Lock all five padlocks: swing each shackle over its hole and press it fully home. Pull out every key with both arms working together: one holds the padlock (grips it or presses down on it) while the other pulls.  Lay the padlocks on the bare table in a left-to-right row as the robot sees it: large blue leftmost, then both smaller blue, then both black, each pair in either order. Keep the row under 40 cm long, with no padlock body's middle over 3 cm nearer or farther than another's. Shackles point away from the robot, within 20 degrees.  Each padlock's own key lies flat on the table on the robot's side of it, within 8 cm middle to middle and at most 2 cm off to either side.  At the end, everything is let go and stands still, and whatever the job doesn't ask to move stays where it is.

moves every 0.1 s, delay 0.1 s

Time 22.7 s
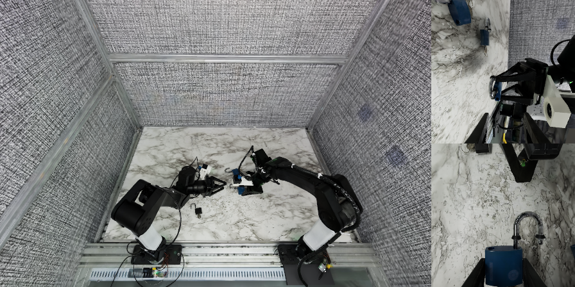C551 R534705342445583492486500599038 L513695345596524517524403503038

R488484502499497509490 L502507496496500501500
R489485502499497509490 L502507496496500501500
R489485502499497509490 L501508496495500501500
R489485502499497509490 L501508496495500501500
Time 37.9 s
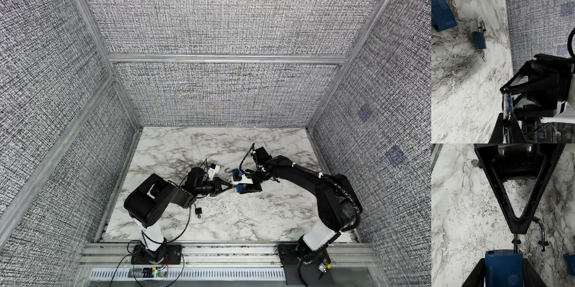C551 R531701343439579491484499599038 L522698346595525516528406479006

R500499502 L500500501586520515495
R499500502 L500500501589521516495
R499500502 L500501501591522516495
R499500502 L500501500592522517495
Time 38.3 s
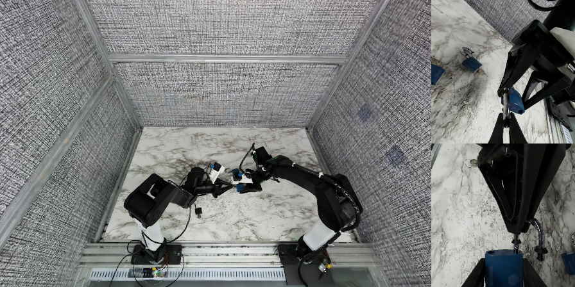C551 R531701343439579491484498599038 L522697346596524517527448419006

R498500502 L500502500594523517495
R498501502 L500502500595523518495
R498501502 L500503500597524518495
R498502502 L500503499598524519495
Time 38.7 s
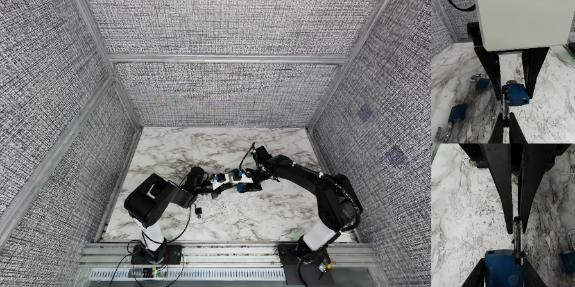C551 R531701344439579492484497599038 L522696346596524517512521403006

R498502501497500500490 L500504499599524519495
R498503500496500501490 L500504498595523519495
R498504500496500501490 L500505498591522518495
R493500499497499503490 L501505497568517514495
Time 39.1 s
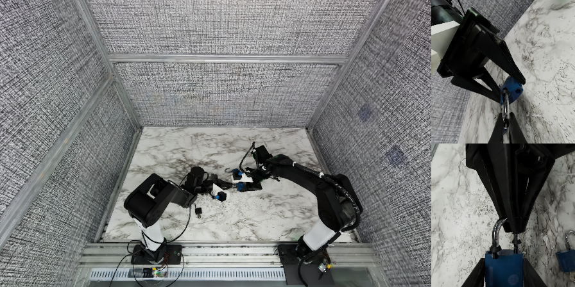C551 R531700344439579493484496599038 L522696346596524518490583445006

R489497497497497505490 L503505496546513510495
R480488494498494510490 L507506495526509506495
R473480493498492516490 L511506494514507504495
R464472490499489521490 L514506492508506503495
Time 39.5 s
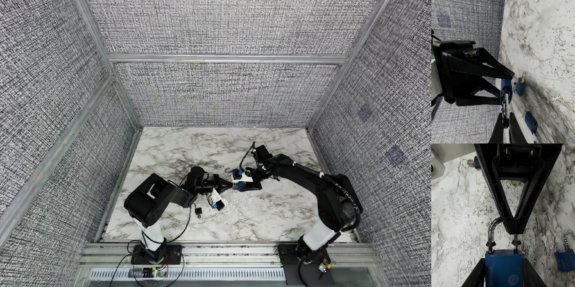C551 R531700345439579493484496599038 L522696346595524518478597487006

R456464488500486526490 L516506490504506502495
R452461486500485528490 L518506490502506502495
R448457486501484530490 L519506490501506502495
R448457486501484530490 L517506490500505502495
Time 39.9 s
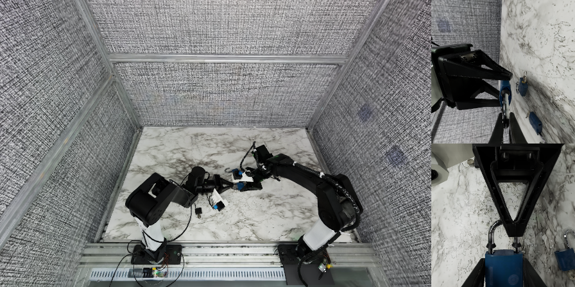C551 R532700345439579493484496599038 L523697346596523518477597494006

R447457486501484530490 L516506490499505501495
R447457486501484530490 L516506489498505501495
R448457487501484530490 L515505489497504501495
R455462489501486527490 L512505490497504501495
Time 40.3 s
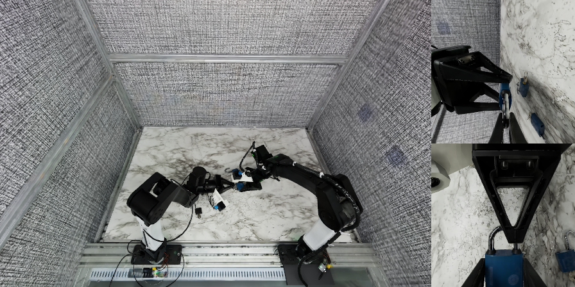C551 R531700345439579493484497599038 L524697346596523518477597496006

R460467490500487524490 L510505491497503501495
R472477492499491517490 L508505493497502501495
R483487495498494511490 L505505495497502501495
R483488495498494510490 L505505495497501501495
R494498497497498504490 L502506497497501502495
R505508500496501498490 L499506499497500502495
R505509500496501497490 L499506499497500502495
R510513500495503494490 L497506499497499502495
R514518501495504491490 L496506500496499502495
R514518500495504492490 L496507500496499502533
R514518500495503492490 L496506500497499502533
